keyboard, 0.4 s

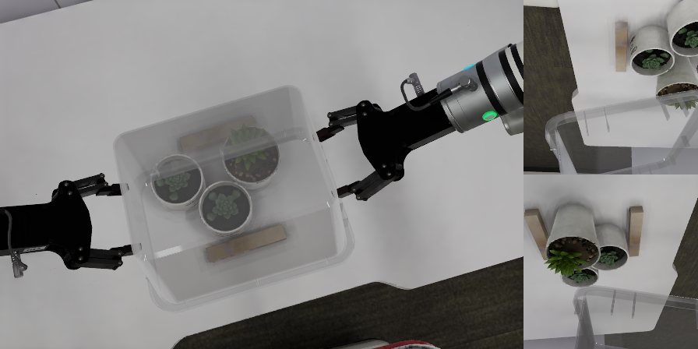R 84 696 184, -78 56 -26, 29 -5 -96, 64. L -156 699 118, 81 56 19, -26 5 96, 64. Camera 986, 0 97 24, 100 0 0

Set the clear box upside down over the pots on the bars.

R> a8 f15 w15 i10 l4 x1 L> a6 f15 w13 i7 q1 j8
